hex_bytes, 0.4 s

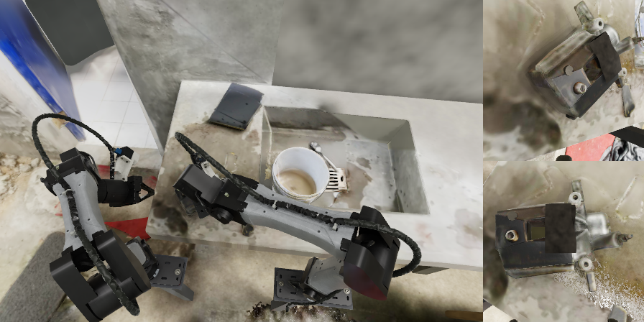R -69 706 302, -22 85 48, 90 -2 43, 55. L -234 724 313, 55 77 32, 82 -56 -8, 0. Camera 870, 2 87 50, 100 -2 0

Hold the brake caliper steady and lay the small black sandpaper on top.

8157FE7FA7FD812812672800800800800800800FFF
